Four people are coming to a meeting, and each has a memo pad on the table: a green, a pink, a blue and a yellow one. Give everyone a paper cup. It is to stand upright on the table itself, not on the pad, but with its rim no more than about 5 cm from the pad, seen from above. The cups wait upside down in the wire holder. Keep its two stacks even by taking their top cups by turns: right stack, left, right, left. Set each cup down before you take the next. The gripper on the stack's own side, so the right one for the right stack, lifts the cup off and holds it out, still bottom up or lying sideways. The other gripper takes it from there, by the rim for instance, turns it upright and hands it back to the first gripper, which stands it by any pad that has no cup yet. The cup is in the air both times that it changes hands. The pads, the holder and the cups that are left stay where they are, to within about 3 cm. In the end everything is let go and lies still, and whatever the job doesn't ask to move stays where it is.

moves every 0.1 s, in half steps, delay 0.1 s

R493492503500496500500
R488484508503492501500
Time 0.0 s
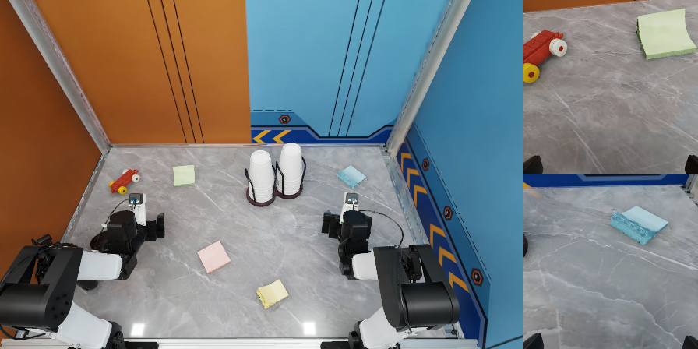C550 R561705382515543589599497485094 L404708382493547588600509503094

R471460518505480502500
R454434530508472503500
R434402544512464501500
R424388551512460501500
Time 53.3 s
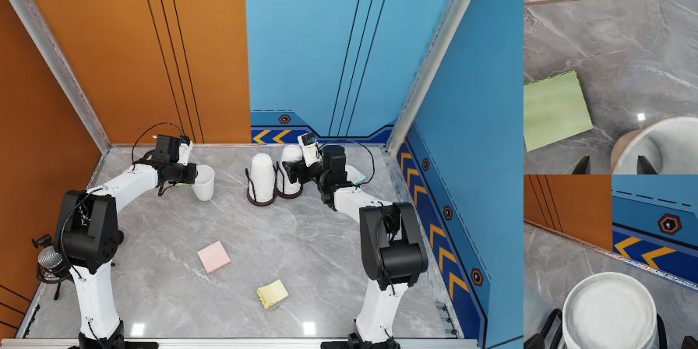C550 R523681419454534582588502548093 L436699418521578559597489480032

R483496526506500499500 L499418498
R487494519506500499500 L498416490496504500500
R489496514 L498414486496506500500
R489500510504498500463 L502418481506512504500
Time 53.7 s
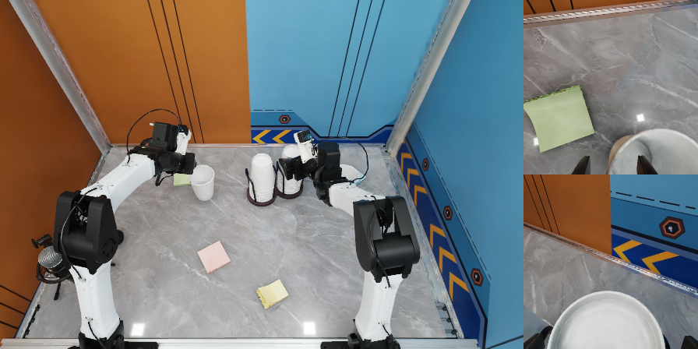C550 R521682423455533583588501548093 L436689420521577560597489480032

R491500504504498500463 L503438470511516508500
R492498502504498500480 L509456454519524513540
R494498501504498500491 L515460447530530517540
R495498503504500500491 L520460449540536519540
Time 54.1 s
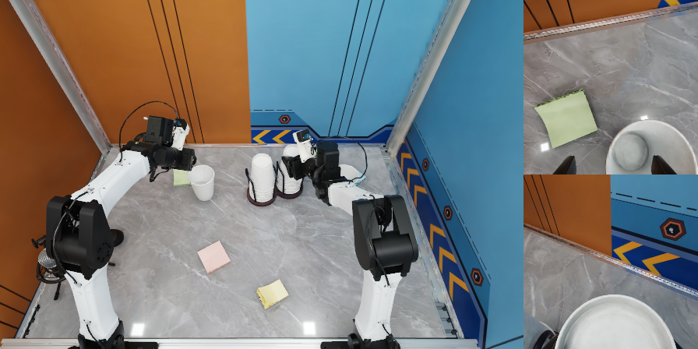C550 R520682424454533583588501548066 L436683416521576561596494474061

R495498503504500500491 L531450459549538519523
R494484501 L535444466555540518514
R494468501 L535440466558540519500
R496440500 L531440472554536517500
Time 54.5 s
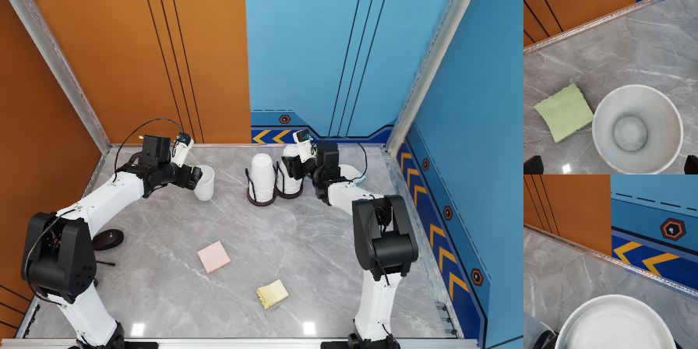C550 R520682424455533583588501548066 L438683407525569568591508459093

R496412500 L530440475551534516500
R496396495 L531442481548532513500
R498378490506498499490 L531448477544530513500
R499372487506498499490 L530450475541530512500
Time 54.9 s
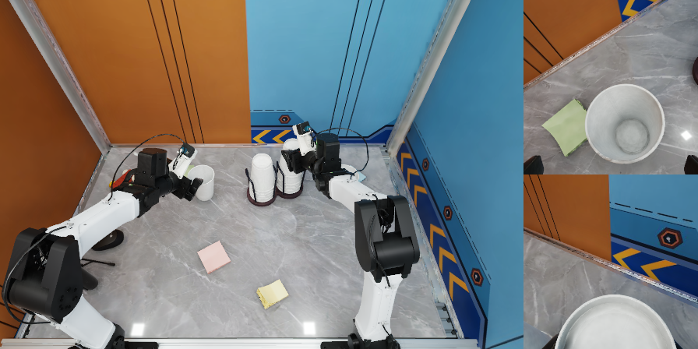C550 R520674425455534582588502548066 L440681402530558576583524450093

R498378486 L530450470541530512500
R498386481502498499490 L530450466543532511500
R498394477497498499490 L532450461544534513500
R497416475 L531454468540530510500
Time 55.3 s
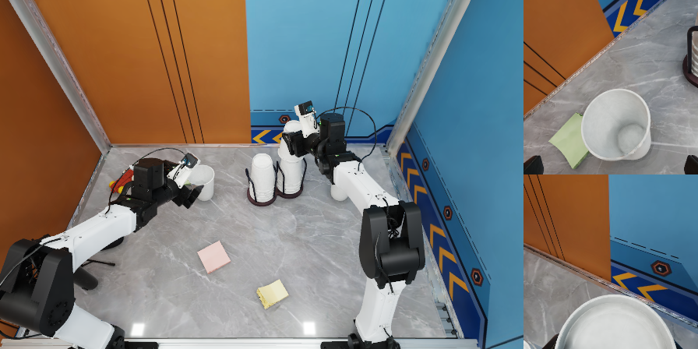C550 R520657426454532583588501548066 L442679397535549580575537444093

R487436458485496501490 L534452464544532513500
R477458442472492502490 L536452459547536516500
R461474421461490503490 L536454450550538516500
R451482406458488504490 L536450450550538516500
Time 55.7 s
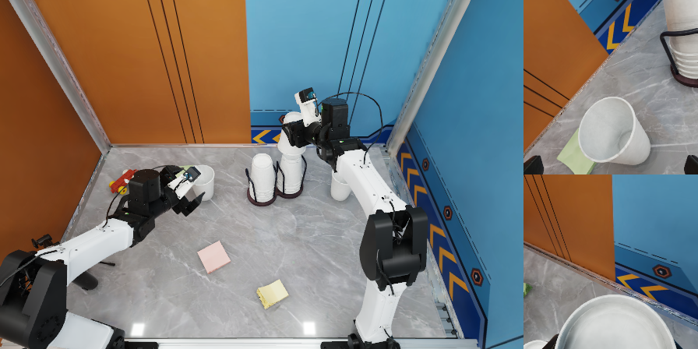C550 R518648424454538580588505548066 L445678392543540581564551442093

R459492413464490504490 L532450461543532511500
R459498409462490504490 L532452461543532511500
R460496406460490505490 L533456458544532513500
R463492416466490507490 L530462460536530512500
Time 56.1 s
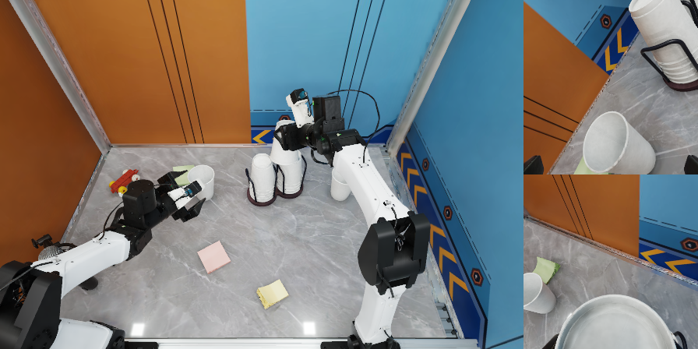C550 R511649412450554568586516549066 L448676386552529580550566444093

R458492409466488507490 L531460457539532513500
R457502403463488506490 L529458453542532514500
R461500412468490506490 L527466454536530512500
R459504407466490507490 L527468454537530513500
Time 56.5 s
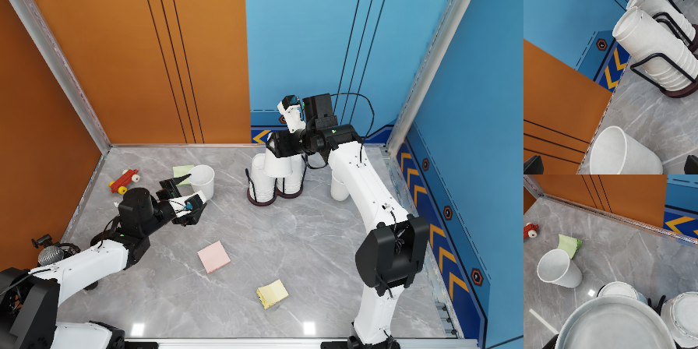C550 R506651404447563557583525549066 L450674381559522578540575448093

R459506407464490508490 L529466453539530513500
R464502413468490508490 L525470455536528512500
R458502409467490509490 L525468451537530513500
R457506408465488510490 L526468448540532514500
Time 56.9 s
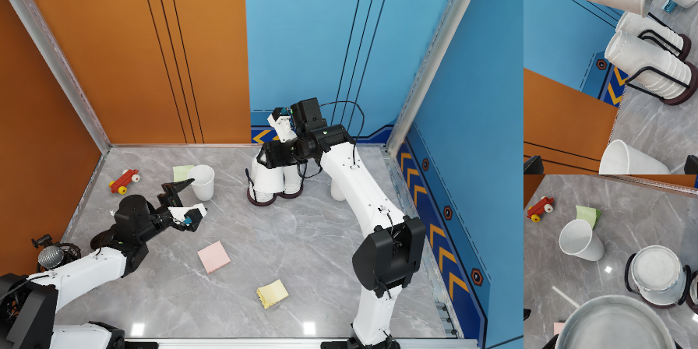C550 R500655393445571544581535546066 L453672376566516573529584454093

R461504412469490510490 L524470451536530512500
R459506409467490509490 L525474449537530513500
R459510407463490511490 L526476446537532513500
R463512411464490508490 L523478450535528513500
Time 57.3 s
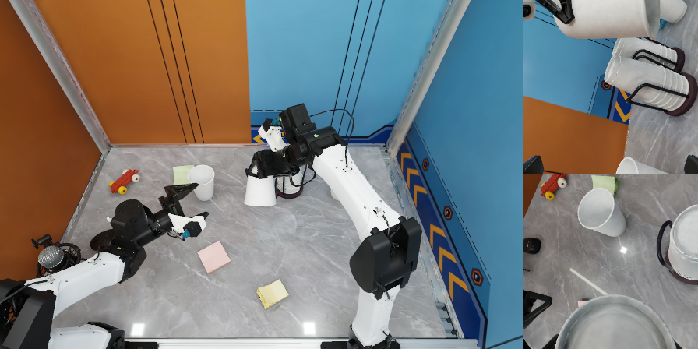C550 R493658384441575530579544543066 L456670371574511566519592464093

R460518406460488508490 L525476444537530513500
R461526403453488509490 L526478442541534516500
R469522420461490507490 L521482450535528513500
R472526427456490505490 L521482446535530514500
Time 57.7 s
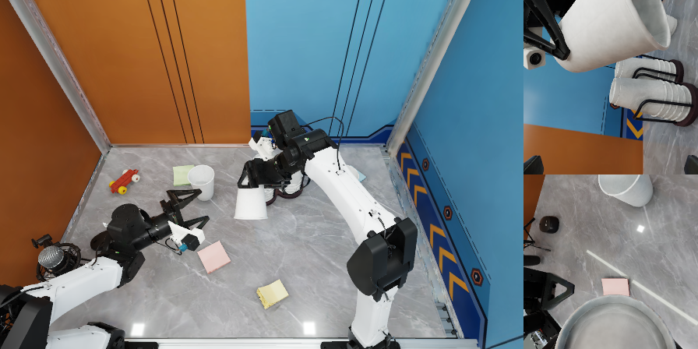C550 R487660373438577515575553538066 L458668365581507558508597477093

R475530432452488505490 L525486440539532517500
R478528439453488504490 L529484434542536520500
R480522448460490505490 L529488431543538522500
R487508458474492506490 L538496440541538521500
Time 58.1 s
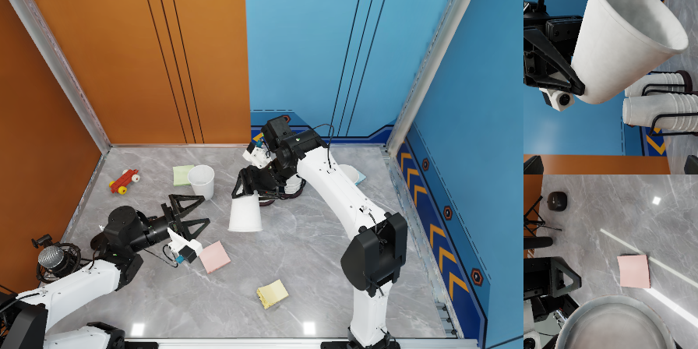C550 R484664367437577499574561530066 L461665359587503549499600495093

R491498467483494506490 L541502452535536519500
R493496475489494505490 L542504463530532517500
R494498478491496504490 L537500476525526515500
R493498481491496504490 L532498483522522514500
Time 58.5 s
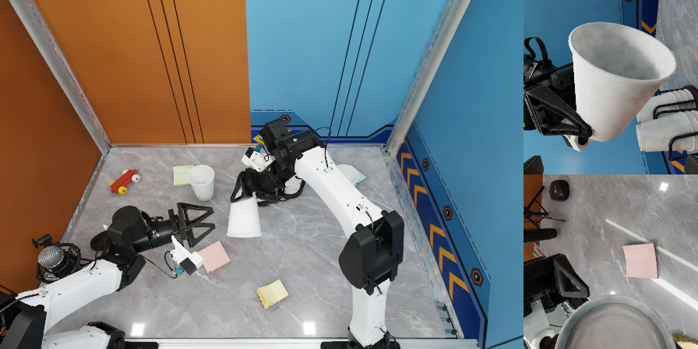C550 R483665365436577494573563527066 L466665353593504536491599513093

R493498481493496503490 L527498487519520511500
R493498481493494503490 L526502490516518510500
R493498481493494503490 L524504489513518509500
R495498480493494503490 L522502490511516508500
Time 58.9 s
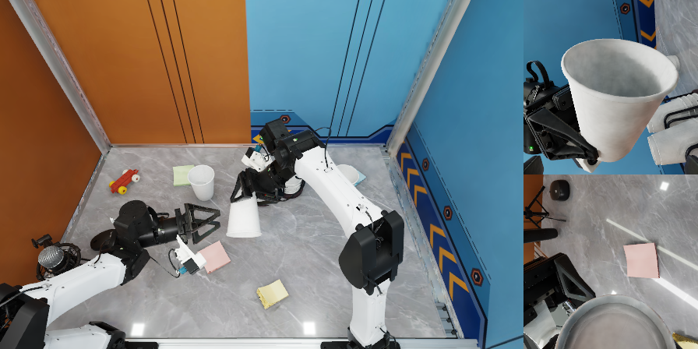C550 R483664365436576494573563526066 L470665352595506529487596523093

R494500483493494503490 L520500491510516507500
R494500483493494503490 L515500491507512506500
R494500483493494503490 L511502490504510503500
R494502483493494503490 L508500489501508502500
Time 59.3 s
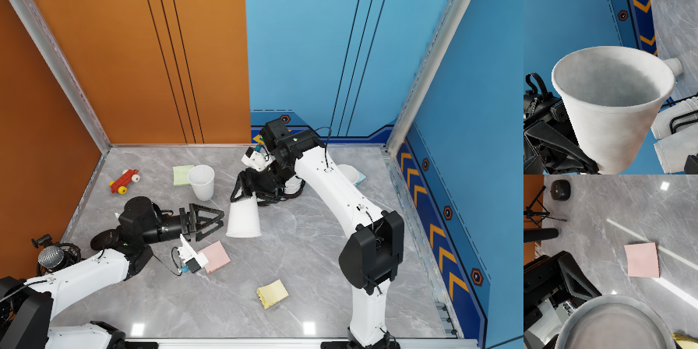C550 R483664364436576494573563526066 L472665352596507526485595529093

R494502483492494502490 L508500489499508503500
R495502485494496501490 L508498489498508501500
R496502486496496502490 L507498490498508501500
R496502486 L507498490498508501500
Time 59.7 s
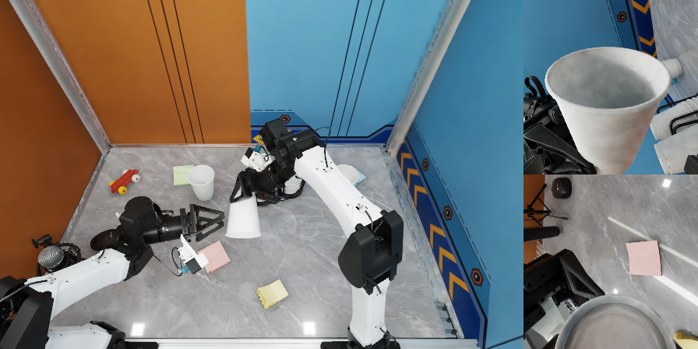C550 R483664364436576492572564526066 L472665352596507526485594530093

R497502488 L507498490498506501500
R497502488 L507498492498506501500
R499502487 L506498493498506501500
R499502487 L506498493498506501500
R497502488 L506498493498506501500
R499502487 L506498493498506501500
R497502488 L506498493498506501500
R497502488 L506498493
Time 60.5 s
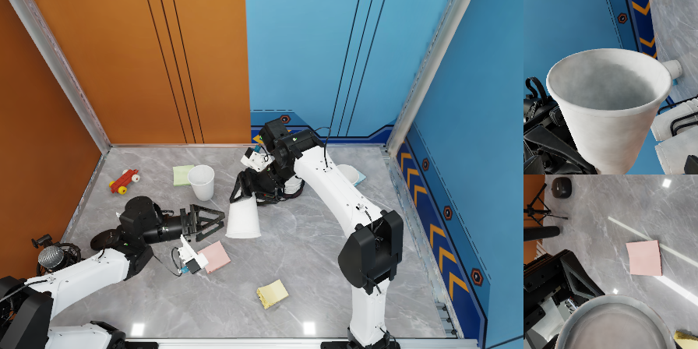C550 R483664364436576492572564526066 L472665352597507525485594530093

R497502488 L504500494
R499502487 L503502496
R499502487
R499502487
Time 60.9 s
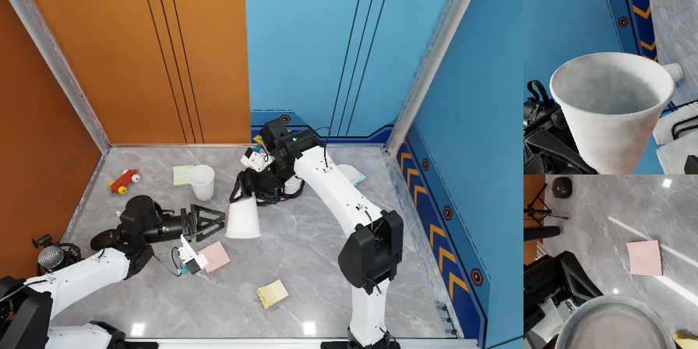C550 R483664364435576492572564526066 L473665351597508523485594530093

R499502487
R499504489
R499504489
R499504489
R499504489
R499504489
R500502491
R499498494
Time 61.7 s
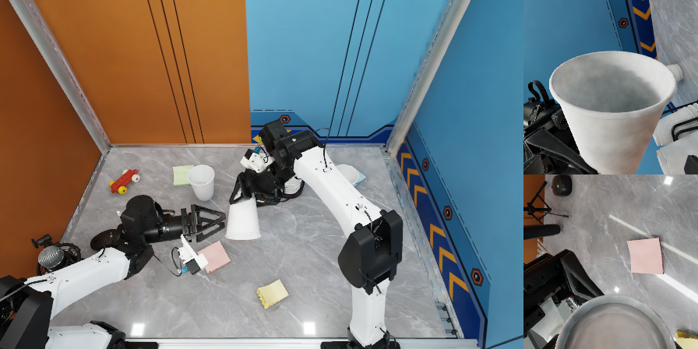C550 R483665363435576491572565525066 L473665351597508523485594529093

R500496496
R500496496
R500496496
R501496497
R501494497
R501494497
R499496498 L512500501
R498498501 L521502503
L544504508
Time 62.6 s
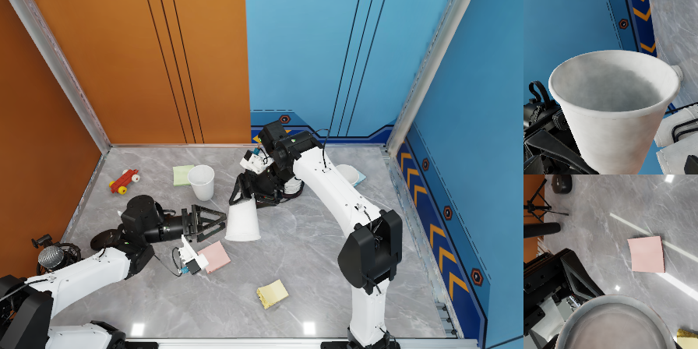C550 R482665362435576490572565525066 L474665351597508521486595529093

L557502518
L559498523504494498500
L552494526505490496500
L533490524505490496500
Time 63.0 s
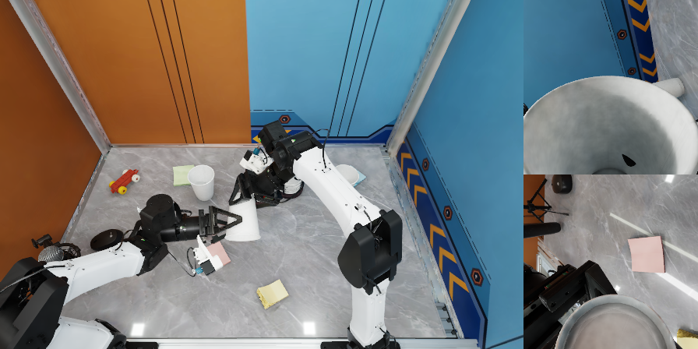C550 R482665363435576490572565525066 L484668351598510518485595529093

L523488520503490496500
L508486518502490495475
L504486514502492495475
L499492512500494496486
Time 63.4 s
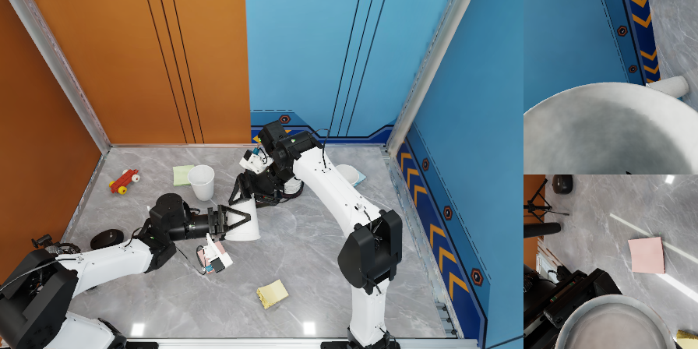C550 R482665363435576490572565526066 L488667352598510520485594530081

L498494510500494496490
L498494510500494496490
L500494509500494496490
R499498498498500501525 L500492509500494496490
R499500498498500501525 L498492510500494496490
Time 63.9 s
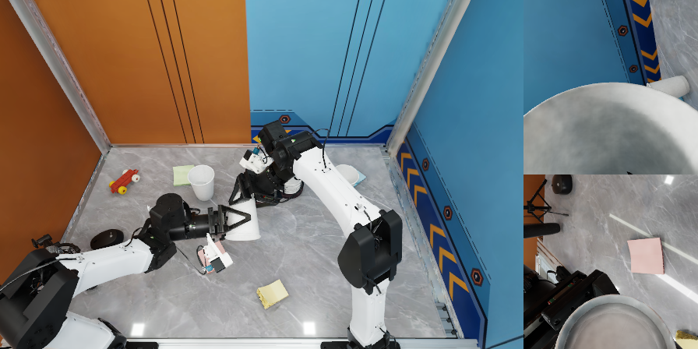C550 R482665363435576490572565526069 L488667353598510520485594530080

R499500498500500500518 L497492508501494497490
L497492508
L499492507
L499492507
R511494504 L499492507
R517486503 L499492507
R536464507510504493500 L499492507
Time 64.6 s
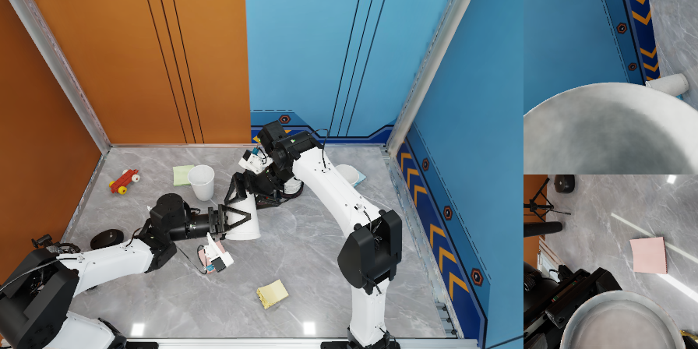C550 R482665362435575489571565526090 L488668353597510521484594530080

R552442511517506490500 L499492507498498496490
R561428513529510482500 L500492504478496490490
R566422509537512476500 L499494503456496487490
R550432499544514471500 L499496503416492480490
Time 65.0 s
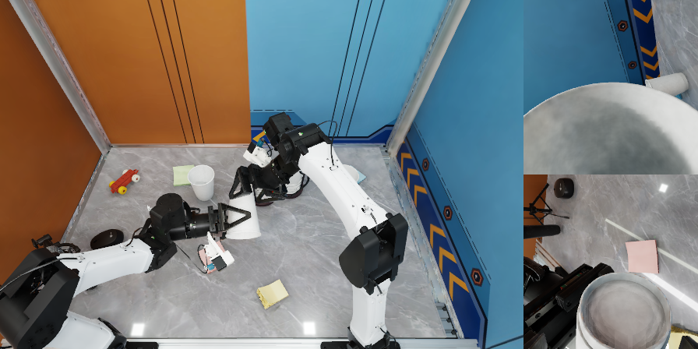C550 R486658364437578496573561530090 L488667354597509522486596525080

R538444496545516468500 L498498501383490473490
R524458495546516467500 L498500501358490470490
R516464501546520467500 L498500501344488465490
R517466512547524469462 L500500500337488464490
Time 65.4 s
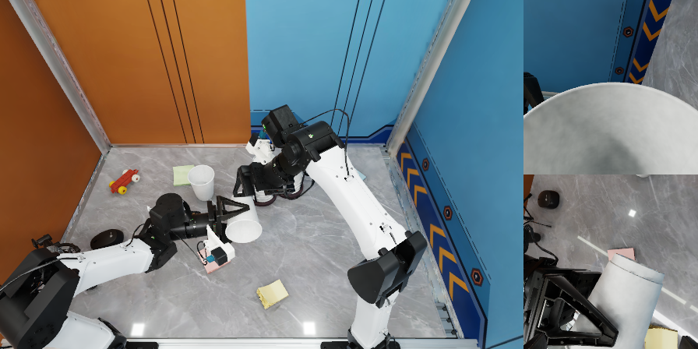C550 R489649360447584515581543540090 L488667354597509522497596473080

R517470518550528470462 L498500501333488464490
R519476522551528472479 L500498500337488464490
R521478526551528472500 L500498500343488466490
R522490532549528477500 L500498500372490472490
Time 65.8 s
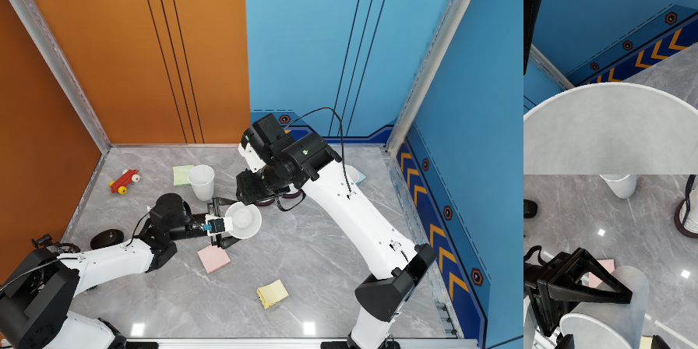C550 R488646358460585535587522545053 L488668354597510522514549414080

R521502535544528481500 L499500498401492478490
R521524535534524488500 L499498498439496487490
R516526534527520496500 L499498498465498492490
R512524534521518501500 L499498498483500497490
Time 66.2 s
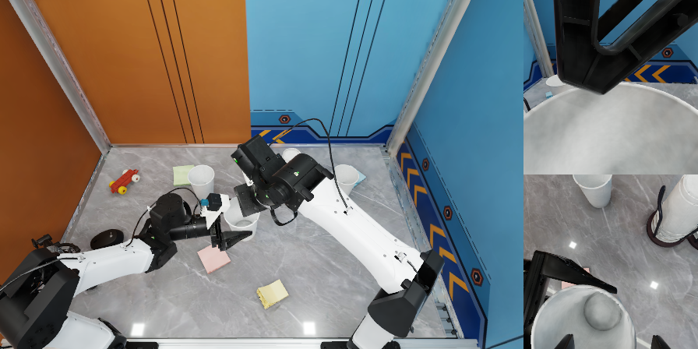C550 R490652357472583549590506543053 L488668354597510521521503402080

R505506531518514505500 L497498499492500497490
R504498527517514508500
R504496522514512507500
R507498519513512505500
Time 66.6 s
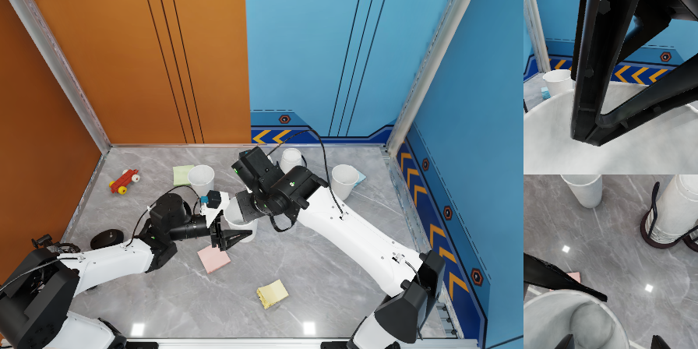C550 R490657359474582552591503541053 L488668354597510521521497402080

R506498517511512506500
R506500517511510506500
R505494515511510504500
R505492515511510504500
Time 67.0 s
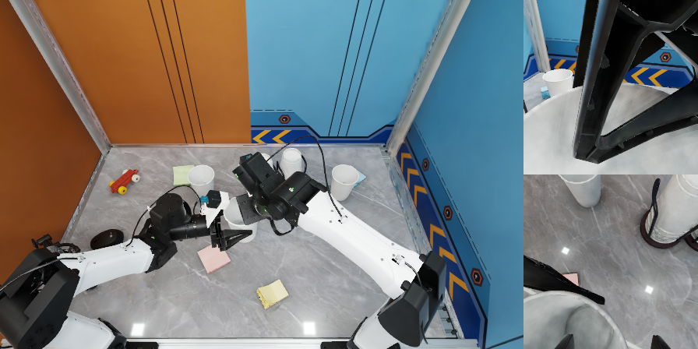C550 R490661359474581552591503541053 L488668354597510521521497402080

R505494515511510504500
R507496514509510505500
R509490514509510505500
R507484514509510505500
